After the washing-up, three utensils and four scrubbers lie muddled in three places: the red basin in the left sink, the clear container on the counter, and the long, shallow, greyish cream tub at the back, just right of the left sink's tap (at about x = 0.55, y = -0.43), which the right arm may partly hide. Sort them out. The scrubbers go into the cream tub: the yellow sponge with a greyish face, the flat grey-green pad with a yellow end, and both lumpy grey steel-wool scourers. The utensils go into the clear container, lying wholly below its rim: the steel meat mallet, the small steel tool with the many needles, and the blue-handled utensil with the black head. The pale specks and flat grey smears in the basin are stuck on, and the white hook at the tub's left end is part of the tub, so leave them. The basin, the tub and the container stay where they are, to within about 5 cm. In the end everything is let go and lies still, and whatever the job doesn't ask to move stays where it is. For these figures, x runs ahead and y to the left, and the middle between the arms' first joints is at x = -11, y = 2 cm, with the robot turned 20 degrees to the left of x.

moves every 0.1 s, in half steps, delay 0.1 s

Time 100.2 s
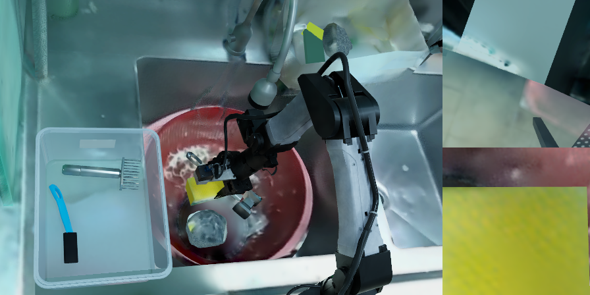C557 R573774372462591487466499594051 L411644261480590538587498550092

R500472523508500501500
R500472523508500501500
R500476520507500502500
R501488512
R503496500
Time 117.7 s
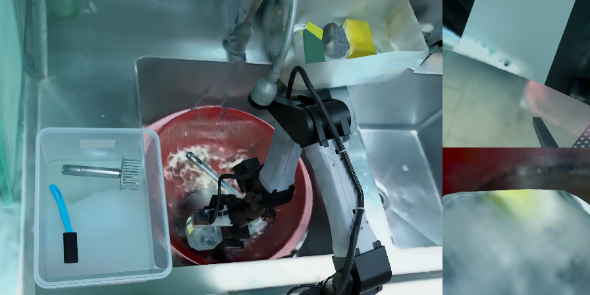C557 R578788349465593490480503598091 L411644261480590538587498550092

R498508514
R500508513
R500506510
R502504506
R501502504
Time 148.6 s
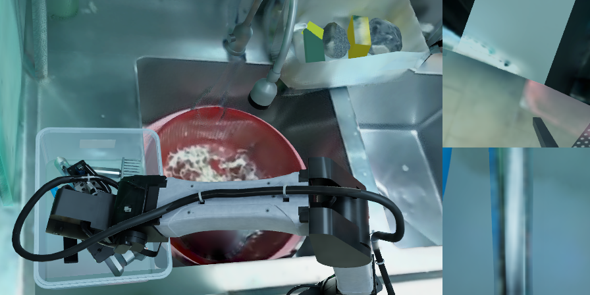C557 R509710319493596528576487563033 L411644261480590538587498550092

R500404487498498507500
R489366486499498518500
R497338487500498533500
R503322490500496546500
R518328491501494550500
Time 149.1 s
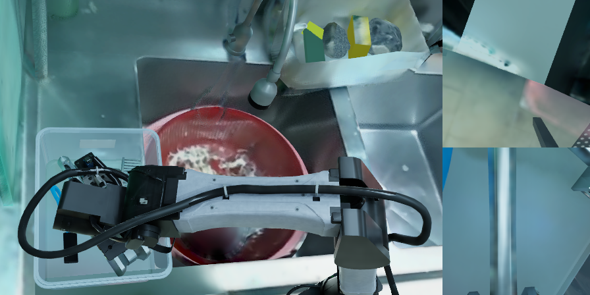C557 R512695317491596528576488564033 L411644261480590538587498550092

R539352492500494546500
R541386491500492536500
R535406490500492530500
R527426489500492523500
R523440490499492518500
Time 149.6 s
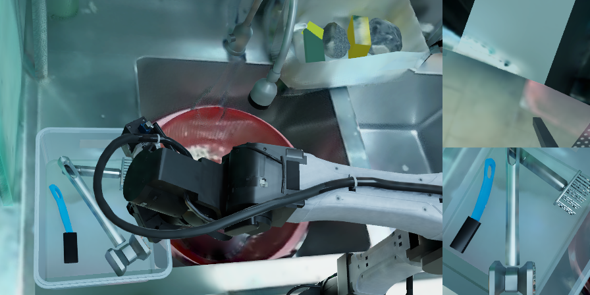C557 R518667317465589530576508565033 L411644261480590538587498550092

R515460491499492511500
R511478491498492507500
R508488491497492502500
R508490491497494502500
R507490492497494502500
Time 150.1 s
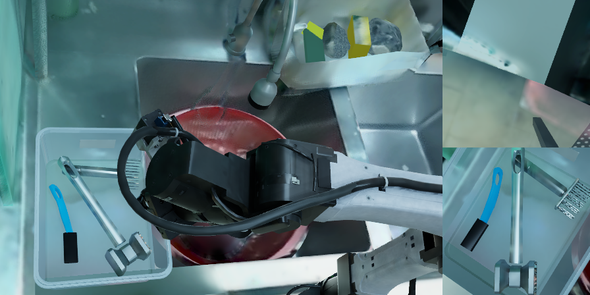C557 R519662316460587530574512566033 L411644261480590538587498550092

R507490492497494502500
R508490494498496504500
R505492496
R502496499
hold
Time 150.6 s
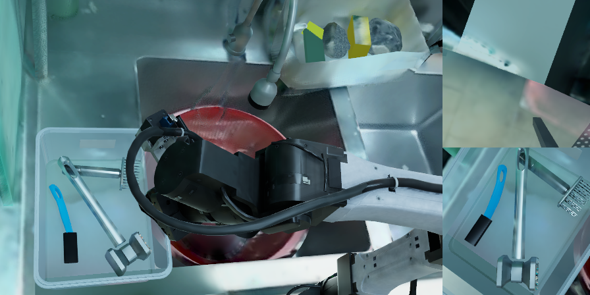C557 R520661315458586528573513567033 L411644261480590538587498550092

hold
hold
hold
hold
hold
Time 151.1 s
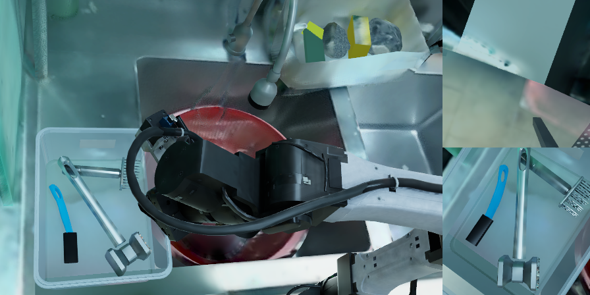C557 R520661315458586528573514567033 L411644261480590538587498550092

hold
hold
hold
hold
hold
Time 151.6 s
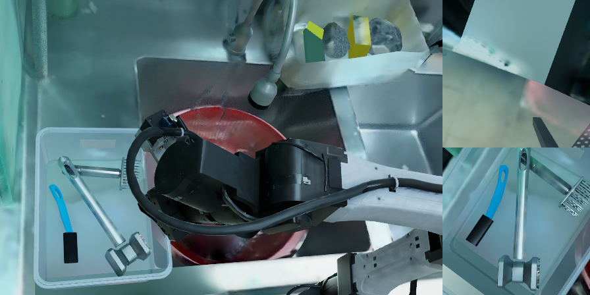C557 R520661315458586528573514567033 L411644261480590538587498550092

hold
hold
hold
hold
hold
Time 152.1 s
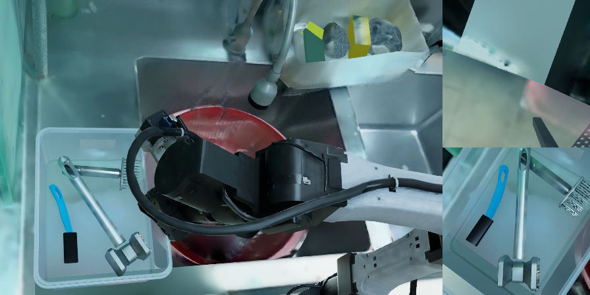C557 R520661315458586528573514567033 L411644261480590538587498550092

done
